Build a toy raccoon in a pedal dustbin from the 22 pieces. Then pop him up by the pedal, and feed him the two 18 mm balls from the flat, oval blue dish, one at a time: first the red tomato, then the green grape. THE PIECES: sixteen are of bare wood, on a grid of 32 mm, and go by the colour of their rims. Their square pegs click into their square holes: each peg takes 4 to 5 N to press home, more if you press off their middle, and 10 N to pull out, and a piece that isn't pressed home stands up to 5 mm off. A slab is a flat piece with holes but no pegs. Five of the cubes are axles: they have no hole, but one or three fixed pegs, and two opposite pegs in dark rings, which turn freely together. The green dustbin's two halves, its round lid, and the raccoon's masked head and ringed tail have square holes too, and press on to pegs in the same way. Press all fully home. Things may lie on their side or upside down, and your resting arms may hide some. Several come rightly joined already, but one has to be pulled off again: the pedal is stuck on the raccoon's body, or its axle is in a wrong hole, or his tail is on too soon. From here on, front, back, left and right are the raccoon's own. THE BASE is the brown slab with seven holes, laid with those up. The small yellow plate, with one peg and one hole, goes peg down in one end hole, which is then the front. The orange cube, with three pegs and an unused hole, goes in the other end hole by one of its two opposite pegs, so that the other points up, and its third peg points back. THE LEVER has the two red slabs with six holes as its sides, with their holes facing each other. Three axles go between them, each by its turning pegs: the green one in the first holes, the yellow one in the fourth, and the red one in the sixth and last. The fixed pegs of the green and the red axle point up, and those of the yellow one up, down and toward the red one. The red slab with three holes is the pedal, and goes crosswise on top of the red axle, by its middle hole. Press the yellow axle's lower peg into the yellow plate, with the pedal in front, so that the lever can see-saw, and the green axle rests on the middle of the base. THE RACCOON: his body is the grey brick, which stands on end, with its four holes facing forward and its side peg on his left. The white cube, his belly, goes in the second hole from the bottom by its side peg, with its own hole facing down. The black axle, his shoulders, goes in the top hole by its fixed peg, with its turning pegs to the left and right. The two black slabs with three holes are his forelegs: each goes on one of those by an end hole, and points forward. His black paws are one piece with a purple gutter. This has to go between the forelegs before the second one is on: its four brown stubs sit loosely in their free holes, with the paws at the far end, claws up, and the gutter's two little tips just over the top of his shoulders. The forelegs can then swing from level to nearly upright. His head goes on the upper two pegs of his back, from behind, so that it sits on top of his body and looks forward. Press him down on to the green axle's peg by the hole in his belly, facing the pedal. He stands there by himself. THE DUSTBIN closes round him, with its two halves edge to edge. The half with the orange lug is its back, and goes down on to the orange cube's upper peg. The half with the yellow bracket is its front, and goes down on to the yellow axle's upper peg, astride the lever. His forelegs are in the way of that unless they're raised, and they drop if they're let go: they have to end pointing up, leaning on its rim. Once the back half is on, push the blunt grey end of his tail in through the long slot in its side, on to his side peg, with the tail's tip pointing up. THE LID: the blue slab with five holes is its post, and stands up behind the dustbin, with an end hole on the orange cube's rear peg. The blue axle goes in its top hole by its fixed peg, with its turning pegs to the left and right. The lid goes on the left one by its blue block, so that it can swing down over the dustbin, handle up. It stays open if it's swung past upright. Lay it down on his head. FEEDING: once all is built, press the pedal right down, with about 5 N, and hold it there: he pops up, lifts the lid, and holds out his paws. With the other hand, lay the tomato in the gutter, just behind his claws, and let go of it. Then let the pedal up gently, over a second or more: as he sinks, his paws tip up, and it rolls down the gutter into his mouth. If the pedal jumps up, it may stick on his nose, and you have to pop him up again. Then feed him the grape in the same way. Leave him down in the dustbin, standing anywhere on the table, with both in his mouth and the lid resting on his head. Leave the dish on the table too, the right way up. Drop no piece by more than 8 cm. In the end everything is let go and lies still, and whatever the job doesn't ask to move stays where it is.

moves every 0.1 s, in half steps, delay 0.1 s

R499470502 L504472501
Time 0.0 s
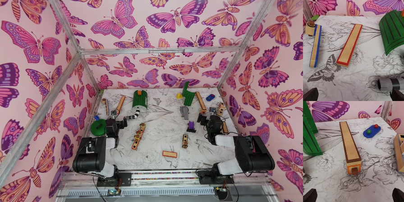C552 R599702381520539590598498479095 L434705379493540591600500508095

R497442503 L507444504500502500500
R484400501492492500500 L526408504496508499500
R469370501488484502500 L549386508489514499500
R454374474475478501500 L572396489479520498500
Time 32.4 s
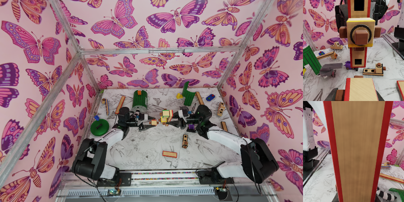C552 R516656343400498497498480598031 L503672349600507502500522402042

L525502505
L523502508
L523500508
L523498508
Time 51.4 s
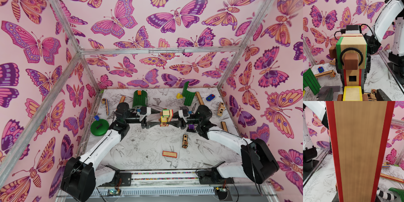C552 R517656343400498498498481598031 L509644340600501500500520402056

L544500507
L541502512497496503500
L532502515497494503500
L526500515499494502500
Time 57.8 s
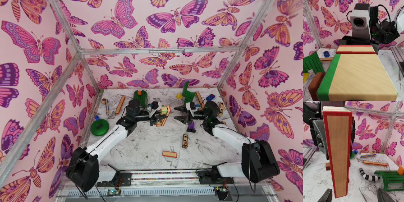C552 R529657356401501514514489598057 L518651351598513516515506401030

R531536581472536490500 L476556551467474521490
R530534570476532491500 L478550544470476518490
R535536575476534491500 L474554544468476520490
R538540576474536489500 L469558541467474521490
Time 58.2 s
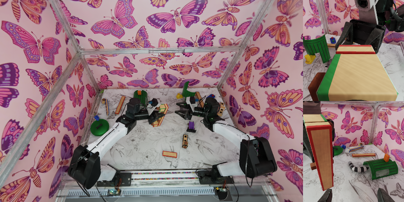C552 R534660368405508530530499595057 L515658358593525526528496404030

R535534567478532490500 L470548538470476519490
R542538569476534491500 L465554536468476520490
R546542570476536489500 L462558534467474521490
R542540562478532490500 L465552529470478518490
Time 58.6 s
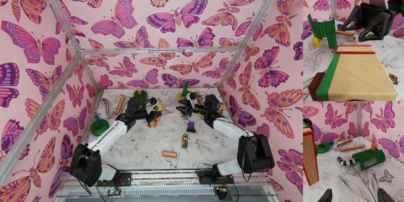C552 R539664378411515543544506589057 L511664362587537533539489409030

R548542563478534488500 L462558526468476520490
R555546563476536489500 L457560524467476523490
R550540556478532490500 L462552520470478519490
R556546554478534488500 L455558518469476522490
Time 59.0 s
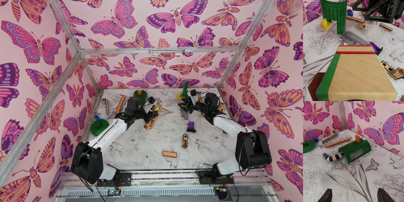C552 R546669387420524555558512580057 L505671366579549537550484415031

R560550553475536487500 L450562515467474523490
R554542546479532487500 L456556513468478520490
R562546546477534486500 L450560509467476523490
R568550544477534486500 L447564504467476523490
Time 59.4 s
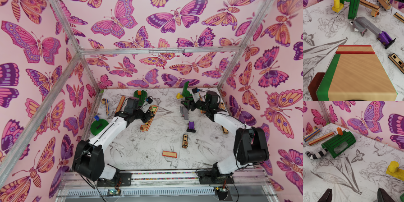C552 R553675394431534563571516569057 L499679368569560539560481423031

R560546540479530487500 L453556502470478519490
R568550538477532486500 L445560498467478523490
R571552535474534485500 L442564495466476525490
R563544529479530486500 L448556495469480522490
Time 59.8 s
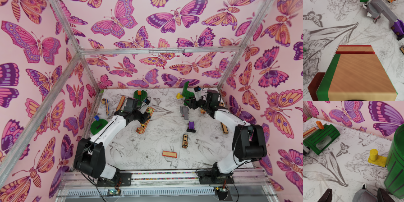C552 R561680399441543568580517558057 L493685369560570538568480430031

R571548526476532484500 L444560488468478524490
R578554522476534484500 L438560483466478525490
R569548521479530486500 L445552483469480522490
R576550517476532484500 L437556479466478525490
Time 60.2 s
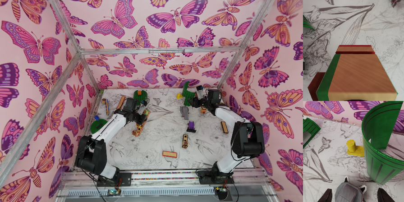C552 R572686404457555572590516541057 L484693368547581535577481439031

R579552513476532482500 L433558472463478528490
R566542511479526486500 L442550474468480524490
R571546508478528484500 L438552467466480527490
R575548504476528484500 L431552460463480528490
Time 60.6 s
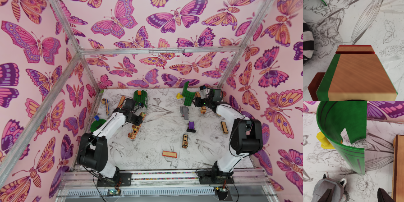C552 R582691407471564571595513527057 L476699366534589529584484448031

R579552505476530482500 L425556454459480531490
R581554505476530482500 L422556451457478532490
R572556503476526484500 L430552448461480531490
R564556504479524486500 L434548449463482528490
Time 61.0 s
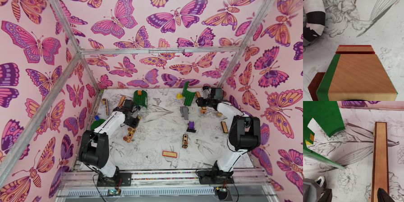C552 R592697409486573567599508513057 L467706363520596519589490456031

R546542501484516488500 L451534456471486521490
R538538501486514490500 L456536457470488519490
R532532503489510491500 L461536455472490517490
R530528508492510494500 L463538455472490517490
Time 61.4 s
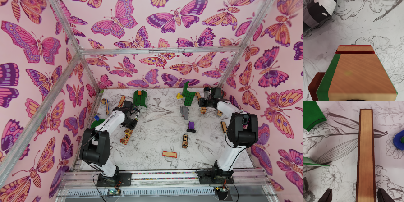C552 R598703409494578563600503505057 L462709360511598513592495461031

R526528504492508494500 L465540454471490515490
R521526502494508495500 L467538454472490513490
R518522503494506495500 L468540451472490513490
R516520504494506495500 L470538451472490513490
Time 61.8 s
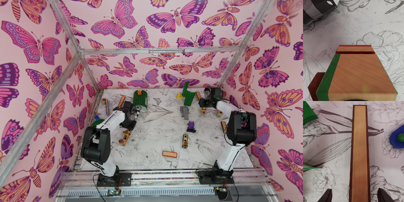C552 R600706410497579561600502502057 L459712359507599510593498463031

R514516504497504497500 L478532455476492510490
R513514500 L478532455476492510490
R510510499 L478534455476492510490
R510510499 L476534455476492510490
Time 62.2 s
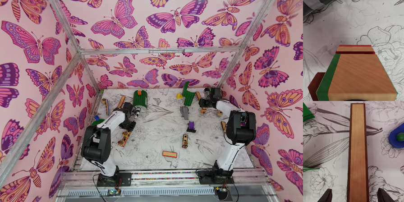C552 R601707411498580560600501502057 L457714358504600508593499464031

R510510499 L479532458478492509490
R510510499 L480526462479492506490
R510510499 L483522463481494506490
R508510500 L485520465481494506490
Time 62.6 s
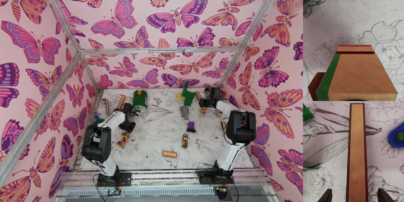C552 R601707411499580560600501501057 L456716357503600506593499464031

R504510501 L487520464481494506490
R502508501 L486520462481494506490
R501504502 L486520462481494506490
L486520462481494506490
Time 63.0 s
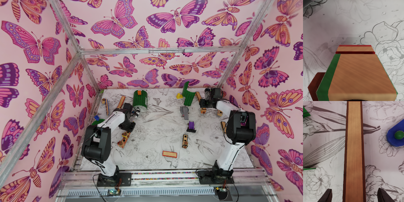C552 R602708410500580560600500500057 L456716357503600506593499464031

L487520464481494506490
L487520464481494506490
L488518466481496506490
L488516468483496505490
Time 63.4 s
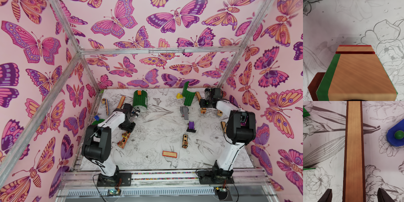C552 R602708410500580560600500500057 L456716357502600505594500465031

L488514468483496505490
L489512470483496505490
L488512468483496505490
L491512469484496503490
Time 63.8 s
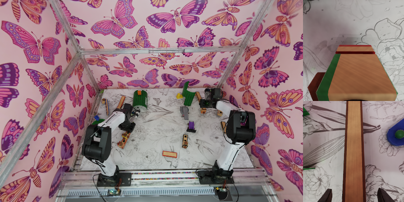C552 R602709410500580559600500500057 L456717356502600505594500465031

L491512471484496503490
L491512471484496503490
L491512471484496503490
L491512471484496503490
L491512471485496505490
L492510475487496504490
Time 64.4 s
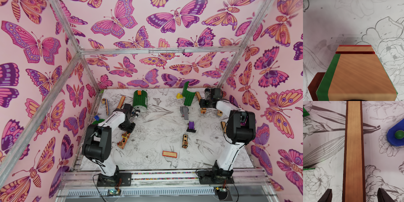C552 R602708411500580560600500500057 L456717356502600503594500465031

L494504481490498503490
L494502487494498502490
L495502489
L495502489
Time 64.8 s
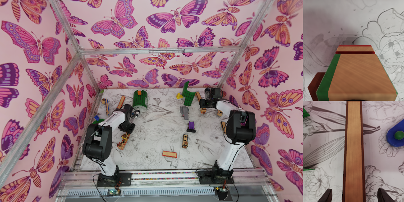C552 R602708411500580560600500500057 L455718354501600500594499466031

L496502489
L497502490
L496502489
L497502490
L497502490
L497502490
L497502490
L497502490
L497502490
L497502490
L498502494
L497500497
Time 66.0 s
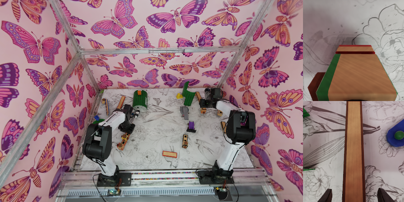C552 R602708411500580560600500500057 L455718354501600499594499467031

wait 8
L500506500
L500512500
L500512500
L501516502
